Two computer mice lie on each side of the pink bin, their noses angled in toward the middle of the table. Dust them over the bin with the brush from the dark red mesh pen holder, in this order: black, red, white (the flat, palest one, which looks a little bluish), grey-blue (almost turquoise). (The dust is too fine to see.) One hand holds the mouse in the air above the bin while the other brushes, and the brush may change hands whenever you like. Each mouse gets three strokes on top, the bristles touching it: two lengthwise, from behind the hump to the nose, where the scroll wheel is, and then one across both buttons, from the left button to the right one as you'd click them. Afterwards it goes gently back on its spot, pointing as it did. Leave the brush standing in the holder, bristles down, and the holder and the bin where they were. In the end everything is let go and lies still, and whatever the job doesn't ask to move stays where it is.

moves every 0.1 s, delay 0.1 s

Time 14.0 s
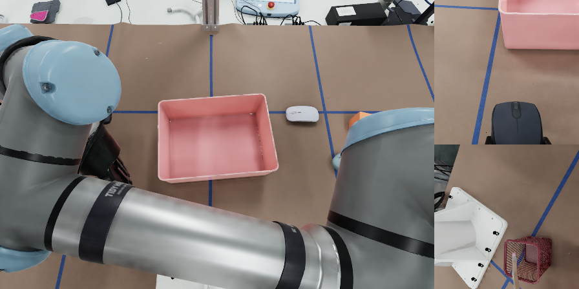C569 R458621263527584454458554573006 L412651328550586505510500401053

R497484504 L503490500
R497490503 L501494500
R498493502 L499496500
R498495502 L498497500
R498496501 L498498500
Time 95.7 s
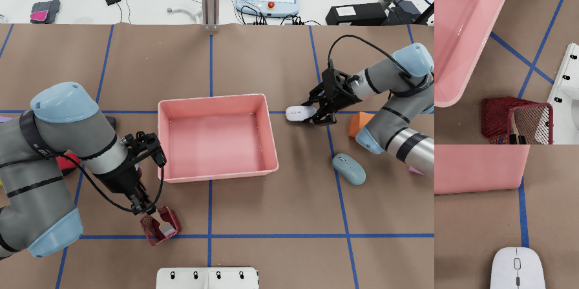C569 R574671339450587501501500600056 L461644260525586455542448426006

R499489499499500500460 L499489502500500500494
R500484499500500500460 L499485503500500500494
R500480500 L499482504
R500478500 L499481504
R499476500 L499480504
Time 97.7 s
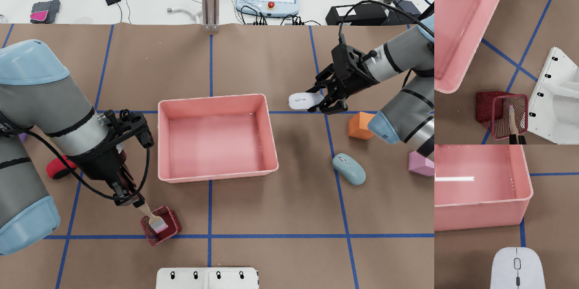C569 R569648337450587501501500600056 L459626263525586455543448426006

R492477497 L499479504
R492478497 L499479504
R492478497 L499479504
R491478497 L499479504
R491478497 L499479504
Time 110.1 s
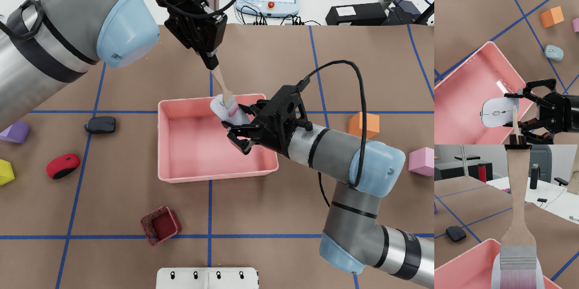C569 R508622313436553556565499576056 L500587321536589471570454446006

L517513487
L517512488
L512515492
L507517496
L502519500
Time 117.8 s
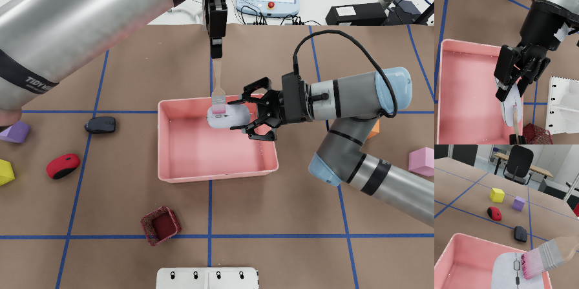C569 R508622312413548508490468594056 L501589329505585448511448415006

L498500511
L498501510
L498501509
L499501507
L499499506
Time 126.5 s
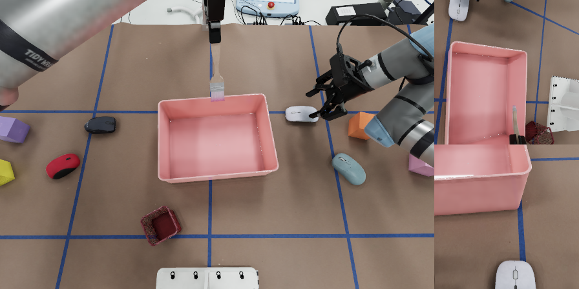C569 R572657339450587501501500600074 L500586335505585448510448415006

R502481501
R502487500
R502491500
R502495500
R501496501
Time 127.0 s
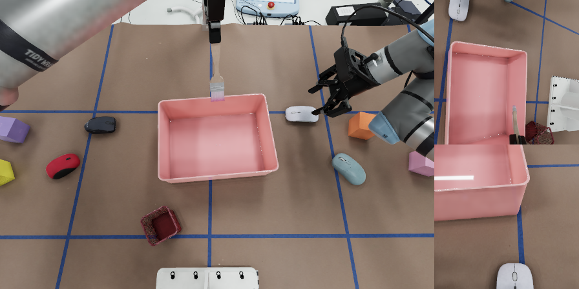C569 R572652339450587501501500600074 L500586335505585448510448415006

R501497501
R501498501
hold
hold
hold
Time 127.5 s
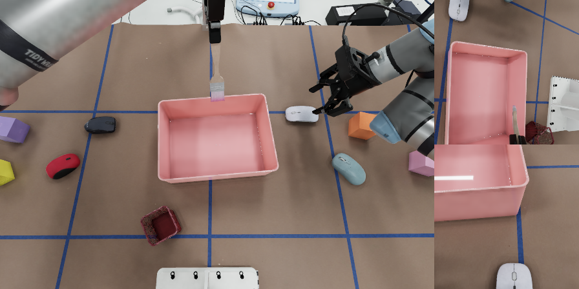C569 R573651339450587501501500600074 L500586335505585448510448415006

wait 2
R502503496499502499500
R509510484496507497500
R519520466493515493500
R532529445490523488500
R545533424487532484500
R558531407486538480500
R568524396487542477500
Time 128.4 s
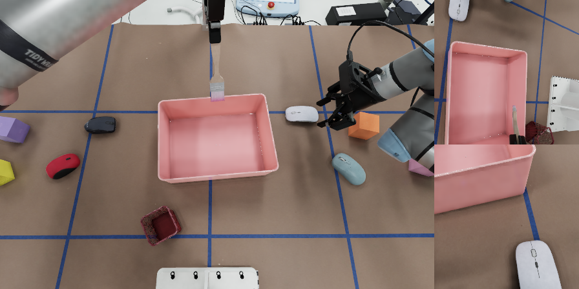C569 R580657328458591502519507598074 L500586335505585448510448415006

R574512391489543475500
R558505416492533480500
R558495420494531480500
R554487428496528482500
R551483434498526483500
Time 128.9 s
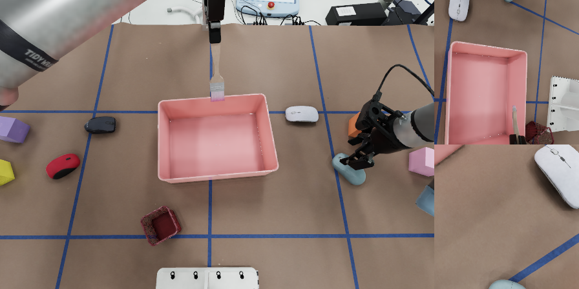C569 R599661300480598504557508582074 L500586335505585448510448415006

R541483447499521486500
R528487464500514490500
R517491479500508494500
R509495489500504497500
R504498494
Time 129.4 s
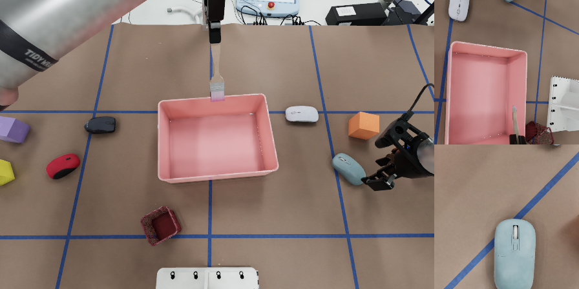C569 R610657285494600505572501569074 L500586335505585448510448415006

R502500497
hold
hold
hold
hold
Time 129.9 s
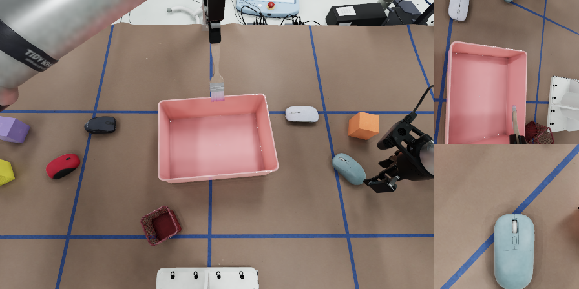C569 R611657284495600505573500568074 L500586335505585448511448415006

hold
R497505503504500503500
R494509506507500507500
R492514508511500510500
R492517510513500512500
R491519510514501514500
R491519510515501514500
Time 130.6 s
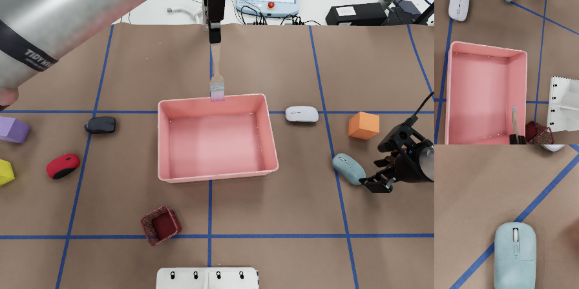C569 R609660286488598513573500568074 L500586335505585448511448415006

R491520510515501515500
R491520510515501515500
R491520510515501515500
R491519510516500515500
R491520510512500511500
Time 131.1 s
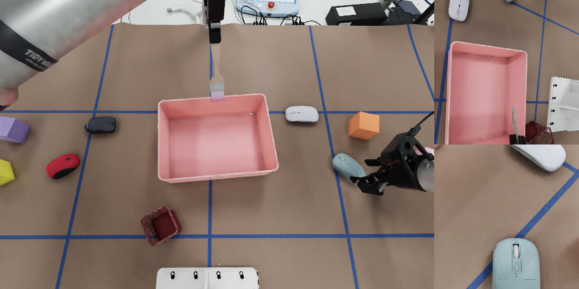C569 R606666289474592528574500568074 L500586335505585448511448415006

R490519510509500508500
R493515508505500505500
R495510505503500503500
R497505503
R499502501
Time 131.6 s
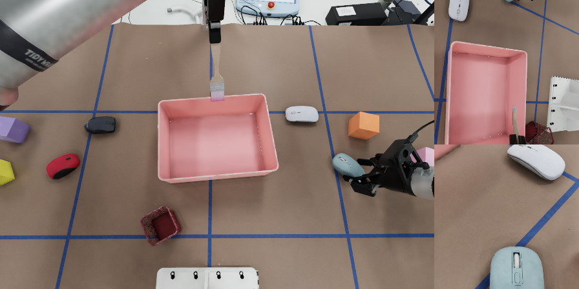C569 R604671292467587536574500568074 L500586335505585448511448415006

R499501501500500500460 L499501497501493500494
R500500501500500500460 L499501494502486500494
R500500500500500500460 L500502491502479500494
L500501489502475500494
R500497500500500500460 L499501488502472500494
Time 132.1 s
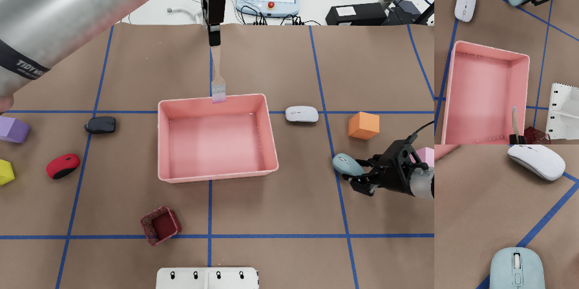C569 R604671292466587537574500568061 L500587334510586450519449416006

R500494501500500500460 L499501487502471500494
R499489501500500500460 L499501487502471500494
R499484501500500500460 L499501486502471500494
R499480501 L499501486502471500494
R498478500 L499501486502471500494
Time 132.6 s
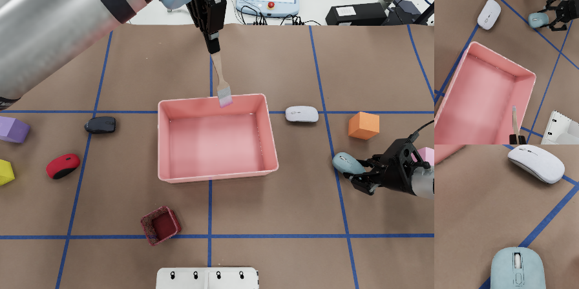C569 R603669292466587536574500568056 L500587330524587457543451424006

R497477500 L500501485502470500494
R497477501 L500502484502471500494
R497482501 L500501488502478500494
R497483501 L500495491501485500494
R496483501 L501488494501491500494
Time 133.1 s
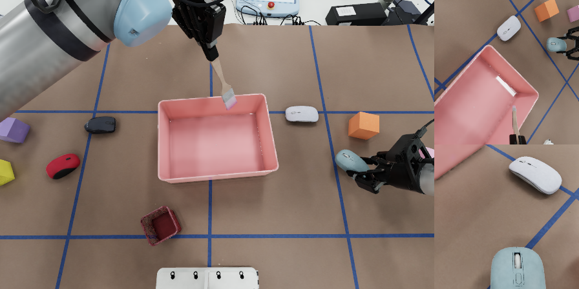C569 R602663292466587536574500568056 L499588327534588468564453439006

R495481501 L501483496500496500494
R494480501 L501479498
R493479501 L500476499
R492479502 L501473500
R491479502 L502472500
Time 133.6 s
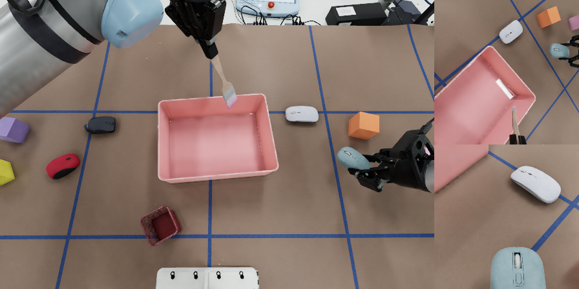C569 R600657292466587536574500568056 L499584326536588469567453443006

R490479502 L502472500
R493484502 L502478500
R495488501 L502484500
R498493501 L502490500
R499496500 L501493500
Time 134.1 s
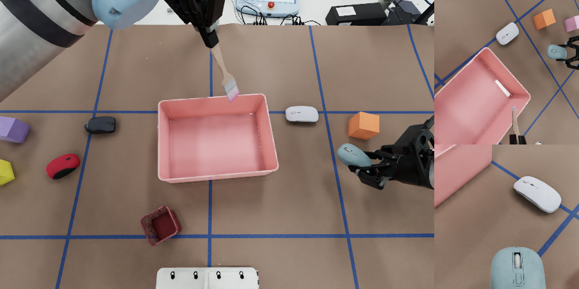C569 R598652293466587536574500568056 L499578326536588469567453443006

R500498500 L501496500
L501498500
hold
hold
hold
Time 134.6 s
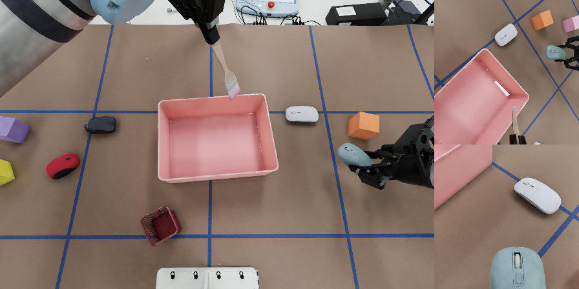C569 R598652293466587536574500568056 L499576326536588470567453442006

hold
R490499504501500501490
R463496514505498504490
R423489528510495508490
R377479541515493513490 L499502500
R391482535513494511490 L499502500
R362469539515493515490
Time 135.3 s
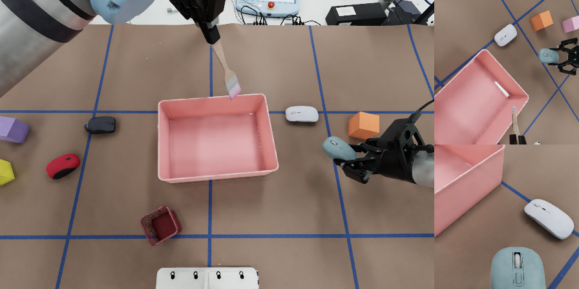C569 R583649299461582541572499570056 L500576326536588470567453442006

R395475528511495511490
R369461529514494514490
R400468521511496511490
R377454521513496514490
R406464514510497511490
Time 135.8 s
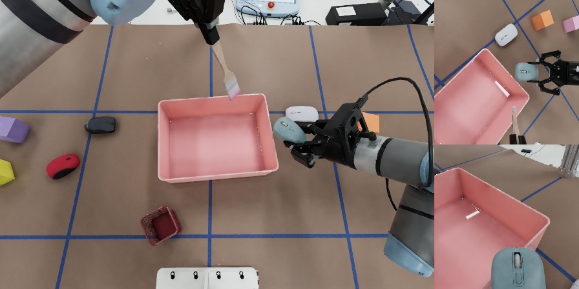C569 R547640308448570549567499574056 L499576326536588470567453442006

R392453513511497513490
R393448511511497513490
R406452508509498512490
R431464505507498508490
R457477502504499505490
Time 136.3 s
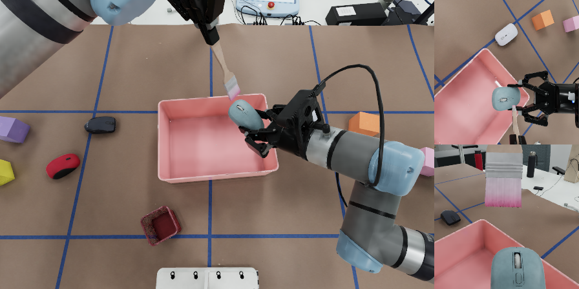C569 R517626313438556554565499576056 L499576326536588470567453442006

R476489501502500503490
R488495500
R494499500
R497500500
R498501500
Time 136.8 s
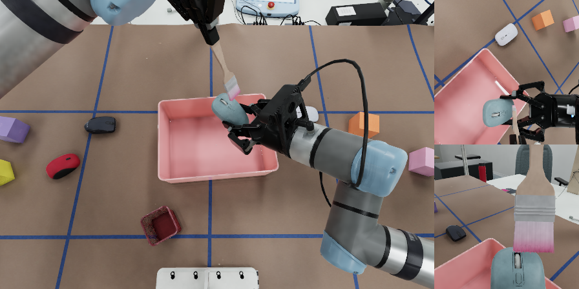C569 R509621313436553556565499576056 L499576326536588470567453442006

hold
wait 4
L503504496500499499494
L505508492
L507512489
L507516486500498499494
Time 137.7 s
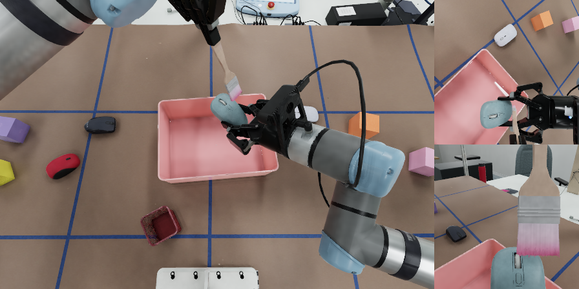C569 R508622313436553556565499576056 L500577325537588470567452443006

L508518485
L508517486
L508518487
L507519487
L507521488
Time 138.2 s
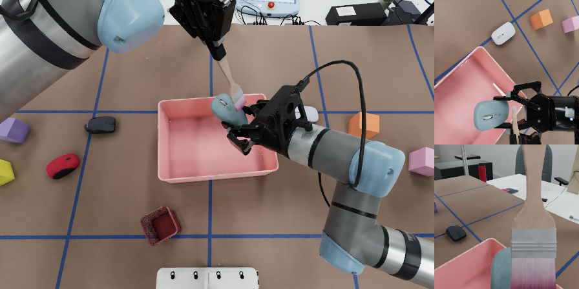C569 R508622313436553556565499576056 L502581321538588470567452444006

L507522488
L507522488
L507523488
L505520490
L502521494
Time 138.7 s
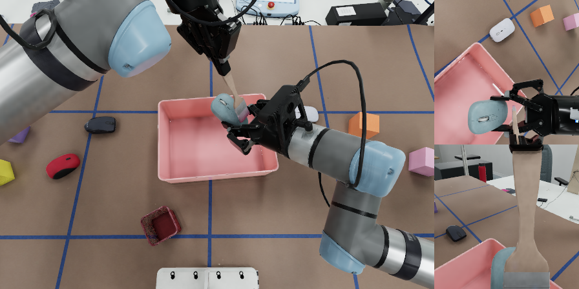C569 R508622313436553556565499576056 L505587317538588470567452444006

L499522498
L497524501
L496521502
L494511505
L491502506
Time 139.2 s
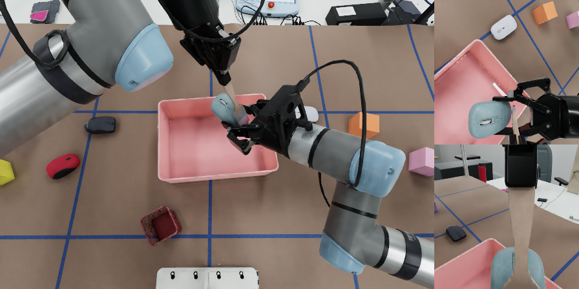C569 R508622313436553556565499576056 L505593316538588470567452443006

L489494508
L487488510
L486486511
L485487513
L484488514
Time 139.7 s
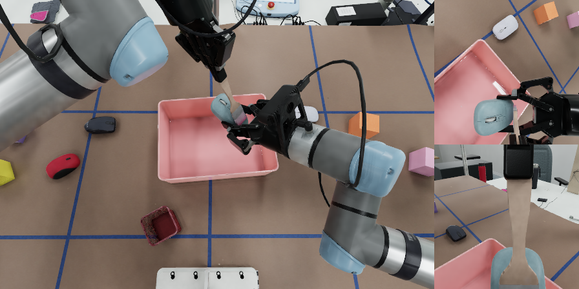C569 R508622313436553556565499576056 L503591318538587470567452444007

L482489516
L481490517
L482492515
L481494516
L481496516
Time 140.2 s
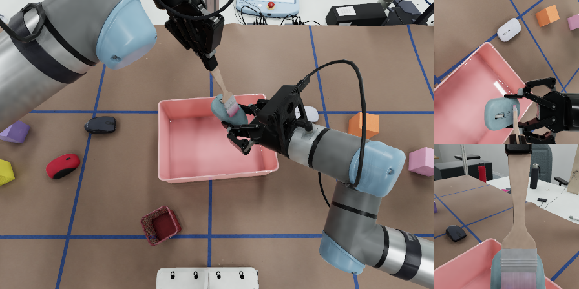C569 R508622313436553556565499576056 L498588322538588470567452443007

L480496516
L480497516
L480500517
L479502517
L479504517
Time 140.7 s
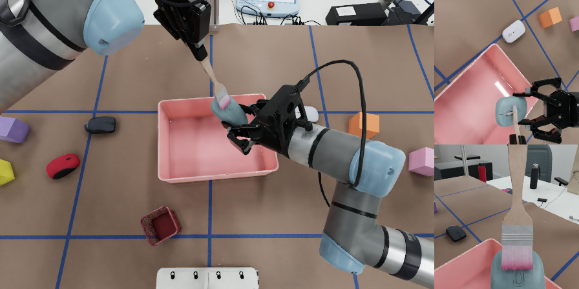C569 R508622313436553556565499576056 L493586326538588470567452443006

L478505518
L482505514
L489499509
L496492503
L501487499
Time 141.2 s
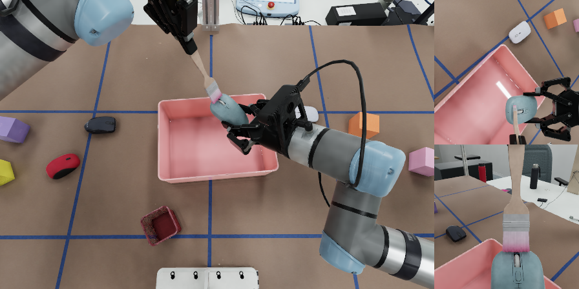C569 R508622313436553556565499576056 L489587330538588470567452443006

L505482496
L508478494
L507480494
L509486492
L512493490
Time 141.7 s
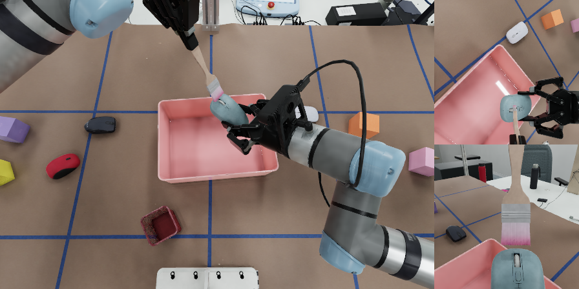C569 R508622313436553556565499576056 L490582329538588470567452444006

L514499488
L517504486
L519506485
L519506485
L518506486
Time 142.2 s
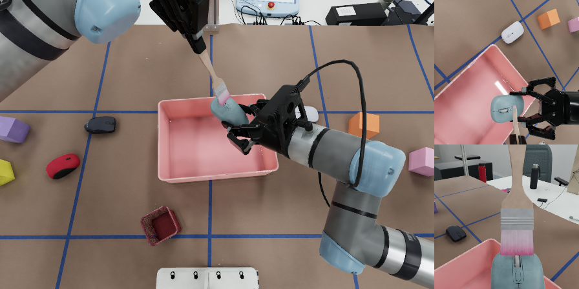C569 R508622313436553556565499576056 L494582325538588470567452444006

L518508486
L517510486
L517512486
L517513486
L517513486
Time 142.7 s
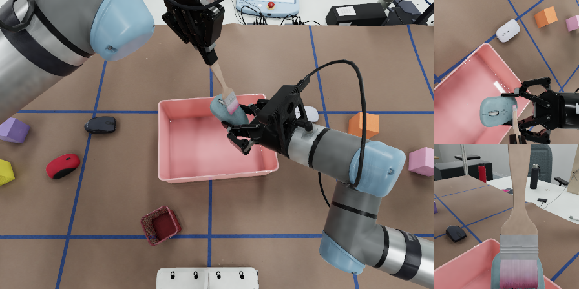C569 R508622313436553556565499576056 L499584321538588470567452444006

L517514486
L517514487
L516514487
L511517492
L506519496
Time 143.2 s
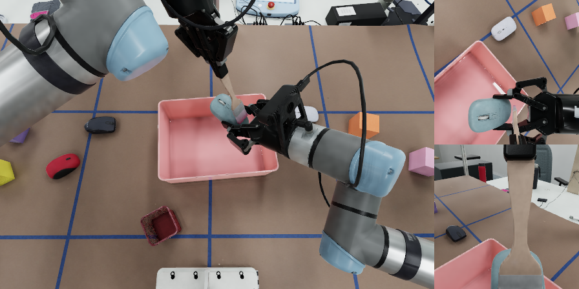C569 R508622313436553556565499576056 L504588317538588470567452444006

L501522500
L498522502
L494513504
L491503506
L489494508
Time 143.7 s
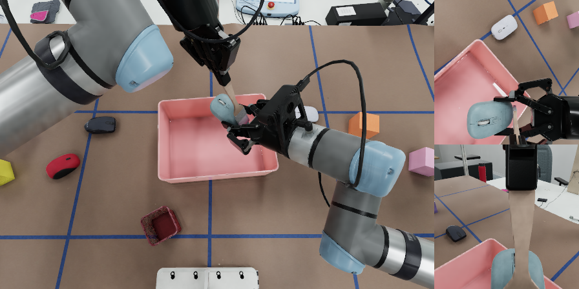C569 R508622313436553556565499576056 L505593317538588470567452443006

L486489510
L486487512
L484488513
L483489514
L482490516
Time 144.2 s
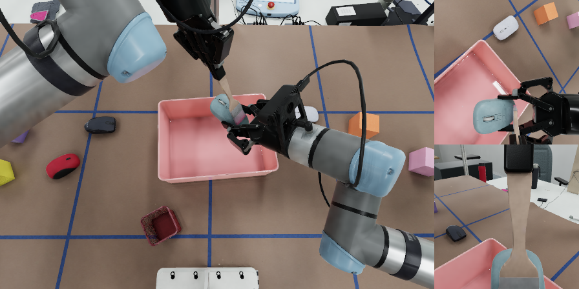C569 R508622313436553556565499576056 L502590319538587470567452444007

L481491516
L482493515
L481495515
L480496516
L480497516
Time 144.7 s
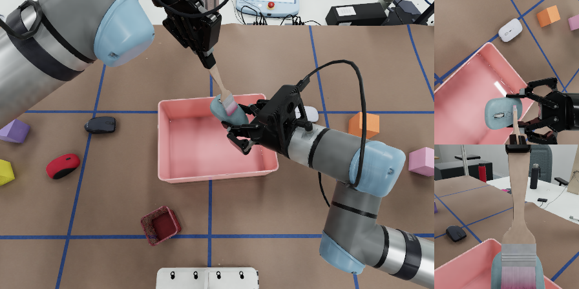C569 R508622313436553556565499576056 L497587323538588470567452443006

L480498516
L480500517
L480502517
L479504517
L479505517
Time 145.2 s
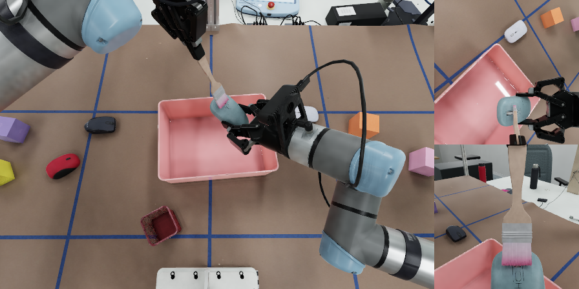C569 R508622313436553556565499576056 L492587327538588470567452443006

L482506515
L488499509
L494493504
L499487500
L503482497
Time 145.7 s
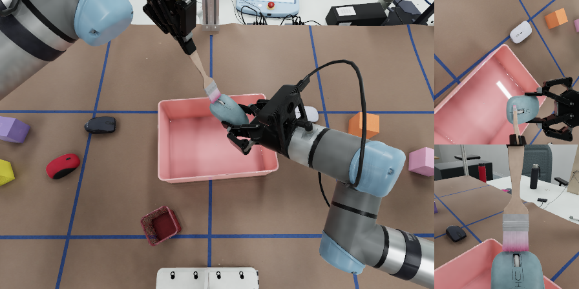C569 R508622313436553556565499576056 L488587330538588470567452444006

L505482496
L506481496
L507480495
L507479495
L507478494
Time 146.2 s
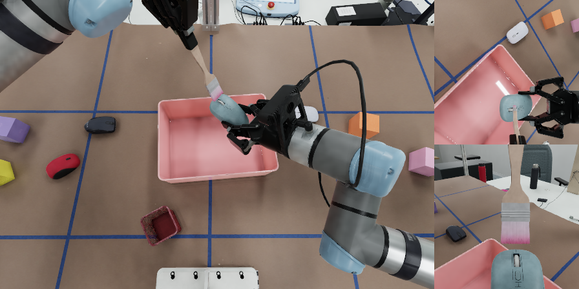C569 R508622313436553556565499576056 L490582329538588470567452444006

L506482496
L504487497
L502492499
L501495500
L500497501
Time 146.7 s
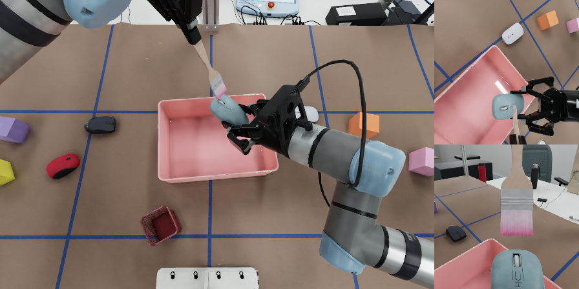C569 R508622313436553556565499576056 L491578327538588470567452444006

L499498501
L499498501
hold
hold
hold
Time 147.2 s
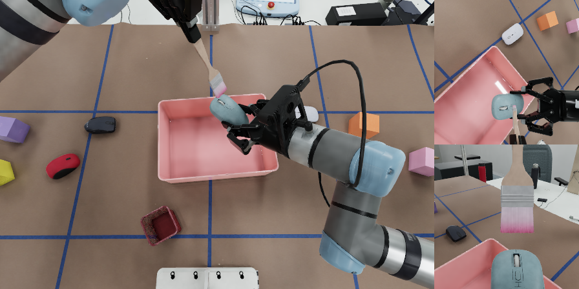C569 R508622313436553556565499576056 L491577328538588470567452444006

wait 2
R500500499503492499490 L500505497500507499494
R500500499507484499490 L500508494500515498494
R499499499510477499490 L502513491499522498494
R500499499512472499490 L503516489499526498494
R500498499513470499490 L507519487499529498494
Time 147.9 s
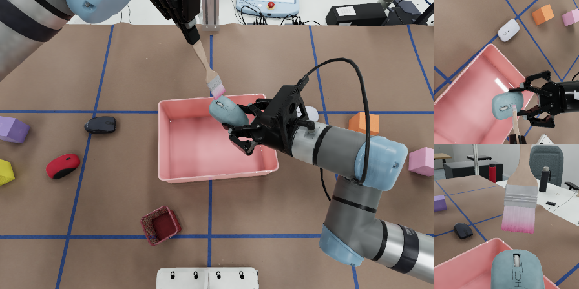C569 R508622313431551551557495582056 L491578327536587467561452437006

R500498499513469499490 L509519486499530498494
R500498500510476499490 L508516489499523498494
R500498500510477499490 L509516489499522498494
R500498500510477499490 L510516489499522498494
R500499500509480499490 L510515491499519499494
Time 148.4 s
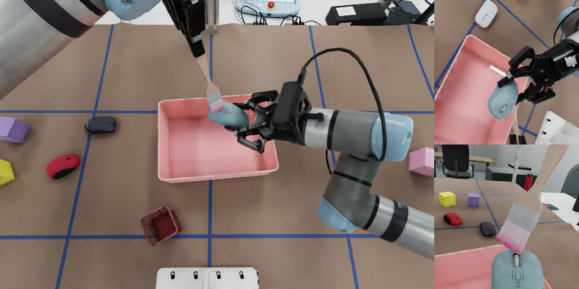C569 R508622312419547535531485594056 L493583324527586458541450424006

R500499500509479499490 L512516491499520499494
R501499500509479499490 L513516491499520499494
R501499500509480499490 L513516491499520499494
R501498500509479499490 L514517493500520498494
R500498500509479499490 L515518495500520498494
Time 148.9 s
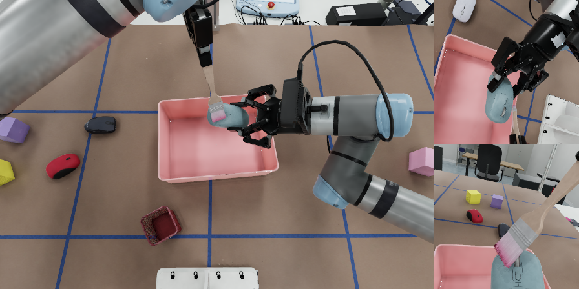C569 R507622312413546520510476596056 L496587322519586453524449417006

R500498500509479499490 L516519497500520498494
R500499501507484500490 L512511503499515499494
R501499501505489500490 L507503507499511500494
R501498501503494500490 L503496511499506500494
R500498500502497500490 L500495510500503500494
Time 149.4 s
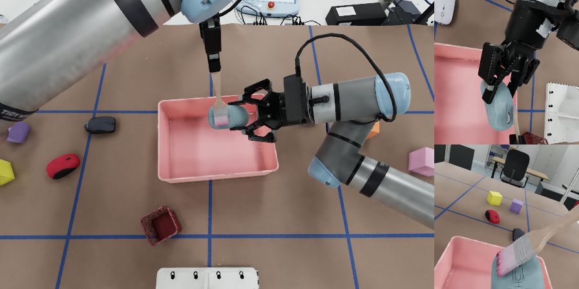C569 R508622312411545508492468595056 L500590322513585450508448415007

R500498500 L498494513
L497495516
L497496514
L497497515
L498498515
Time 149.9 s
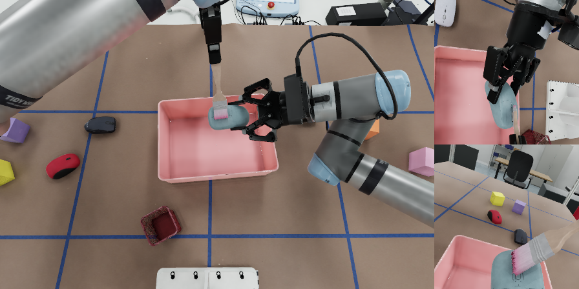C569 R508622312411546507490467594056 L500588325512585449506449414007

L498499514
L498499512
L498500512
L498500511
L499501510
